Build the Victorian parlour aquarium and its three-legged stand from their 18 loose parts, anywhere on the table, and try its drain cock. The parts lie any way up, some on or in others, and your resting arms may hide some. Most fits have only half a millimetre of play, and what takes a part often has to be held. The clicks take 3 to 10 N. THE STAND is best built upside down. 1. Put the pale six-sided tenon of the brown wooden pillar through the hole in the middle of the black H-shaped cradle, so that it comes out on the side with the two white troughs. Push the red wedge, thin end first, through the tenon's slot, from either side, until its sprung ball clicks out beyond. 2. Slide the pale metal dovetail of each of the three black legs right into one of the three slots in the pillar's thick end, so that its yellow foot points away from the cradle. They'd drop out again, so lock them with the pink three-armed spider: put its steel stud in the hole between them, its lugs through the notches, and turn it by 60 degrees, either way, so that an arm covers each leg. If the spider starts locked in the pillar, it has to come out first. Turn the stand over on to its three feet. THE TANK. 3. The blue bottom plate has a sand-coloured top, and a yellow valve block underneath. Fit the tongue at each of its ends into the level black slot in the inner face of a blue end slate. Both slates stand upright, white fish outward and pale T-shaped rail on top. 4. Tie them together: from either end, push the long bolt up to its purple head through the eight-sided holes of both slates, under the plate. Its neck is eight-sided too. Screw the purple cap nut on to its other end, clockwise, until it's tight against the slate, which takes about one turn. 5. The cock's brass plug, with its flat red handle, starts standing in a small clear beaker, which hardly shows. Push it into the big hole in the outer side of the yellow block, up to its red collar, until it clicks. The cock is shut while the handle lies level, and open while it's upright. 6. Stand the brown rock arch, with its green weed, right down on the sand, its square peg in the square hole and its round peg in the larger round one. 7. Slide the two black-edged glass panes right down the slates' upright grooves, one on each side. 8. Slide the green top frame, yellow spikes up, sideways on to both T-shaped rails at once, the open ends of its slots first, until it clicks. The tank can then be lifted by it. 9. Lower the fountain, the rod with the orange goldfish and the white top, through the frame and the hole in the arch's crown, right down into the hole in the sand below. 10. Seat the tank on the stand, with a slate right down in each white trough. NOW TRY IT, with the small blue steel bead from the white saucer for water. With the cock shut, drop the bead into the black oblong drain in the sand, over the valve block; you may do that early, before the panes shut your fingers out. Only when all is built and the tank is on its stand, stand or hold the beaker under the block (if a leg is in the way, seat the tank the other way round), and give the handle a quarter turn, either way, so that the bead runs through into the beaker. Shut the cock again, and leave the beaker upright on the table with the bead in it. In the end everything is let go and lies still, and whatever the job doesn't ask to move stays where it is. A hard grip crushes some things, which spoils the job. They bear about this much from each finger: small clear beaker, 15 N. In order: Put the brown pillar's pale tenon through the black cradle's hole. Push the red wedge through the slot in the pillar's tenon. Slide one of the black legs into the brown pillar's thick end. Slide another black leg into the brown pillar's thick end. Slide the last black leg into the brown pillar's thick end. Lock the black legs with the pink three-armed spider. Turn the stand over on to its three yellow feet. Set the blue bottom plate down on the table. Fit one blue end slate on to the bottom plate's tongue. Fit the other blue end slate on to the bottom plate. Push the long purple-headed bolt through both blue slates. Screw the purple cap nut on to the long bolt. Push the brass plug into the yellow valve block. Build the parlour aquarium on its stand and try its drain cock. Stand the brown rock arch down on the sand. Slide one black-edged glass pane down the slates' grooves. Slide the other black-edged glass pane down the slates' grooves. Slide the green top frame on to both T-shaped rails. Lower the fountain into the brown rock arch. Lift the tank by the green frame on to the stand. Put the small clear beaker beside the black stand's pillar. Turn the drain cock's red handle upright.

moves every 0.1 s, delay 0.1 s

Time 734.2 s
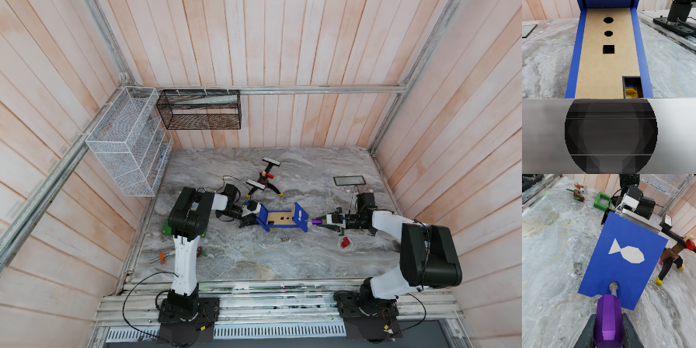C551 R555693351408535518503462592022 L504713361593533482481501402020

R501501505
R501501504
R501501504
R501501504
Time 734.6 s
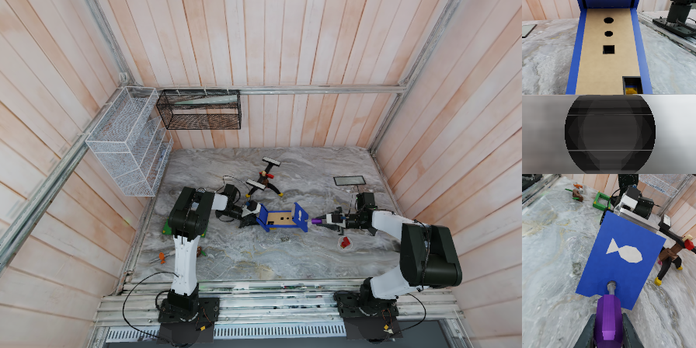C551 R555693351408535518504462592022 L504713361593532482481500402020

R501501504
R501501504
R501501504
R501502503
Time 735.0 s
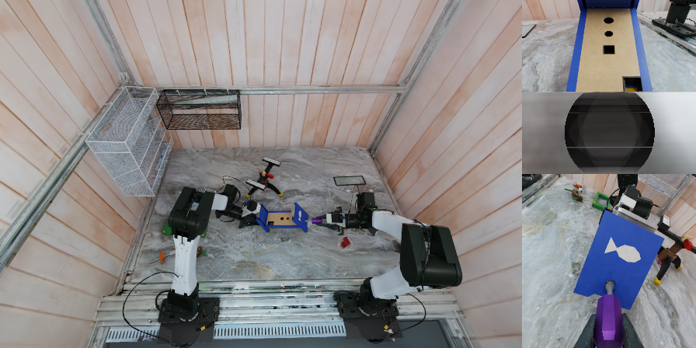C551 R555693351408535518504462592022 L504713361593532482480500402020

R500502502
R500502502
hold
hold
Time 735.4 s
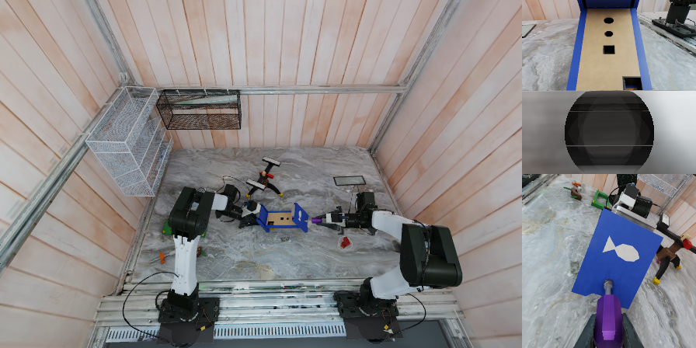C551 R555693352408536519504461592022 L504713361593532481480500402020

hold
hold
hold
hold
hold
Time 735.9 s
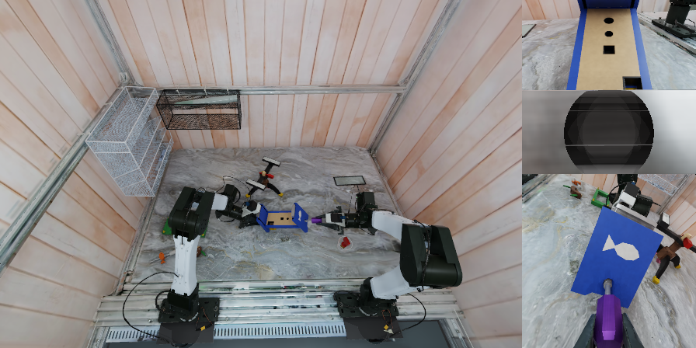C551 R555693352409536519504461592022 L504713361593532481480500402020

hold
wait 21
R500499499499498500490
R499499498499497500490
R499498499499497500490
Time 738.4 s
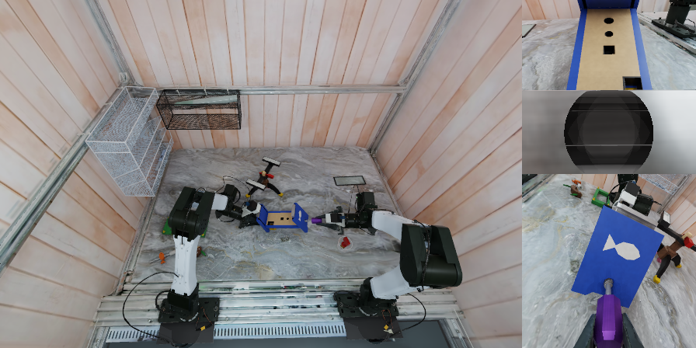C551 R555693351409537518503462592022 L504713361593532481480500402020

hold
hold
hold
hold
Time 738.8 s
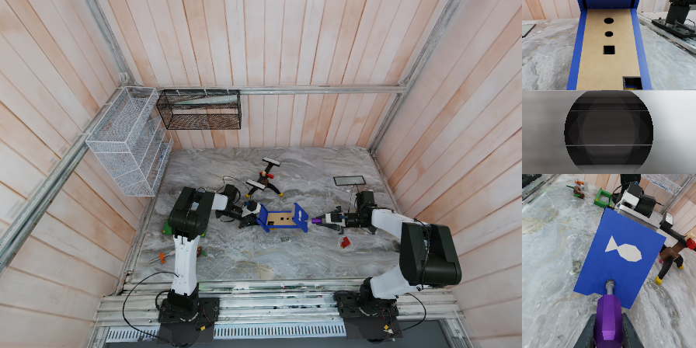C551 R555693351409537517502462592022 L504713361593532481480500402020

hold
hold
hold
hold
